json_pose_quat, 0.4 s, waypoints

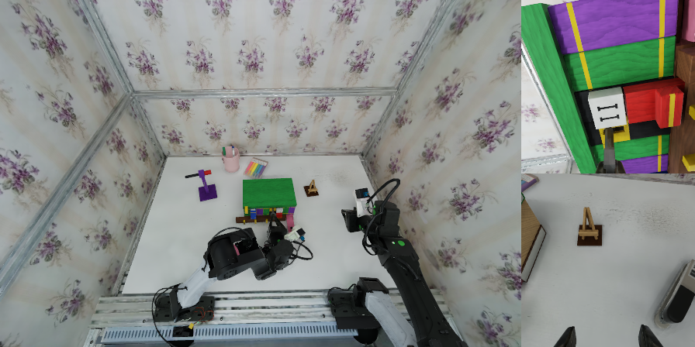R 277 -297 180, 80 11 -59, 13 -99 0, 49. L 305 -18 86, 100 8 -4, -5 12 -99, 7. Camera -118 48 884, 64 -2 -77, -2 -100 0
{"right": {"position": [0.277, -0.297, 0.180], "rotation": [0.029, -0.890, -0.061, -0.452], "gripper": 0.049}, "left": {"position": [0.305, -0.018, 0.086], "rotation": [0.537, -0.499, 0.520, -0.438], "gripper": 0.007}}

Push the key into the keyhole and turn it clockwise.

{"right": {"position": [0.277, -0.297, 0.179], "rotation": [0.028, -0.890, -0.061, -0.451], "gripper": 0.050}, "left": {"rotation": [0.545, -0.486, 0.533, -0.427], "gripper": 0.050}}
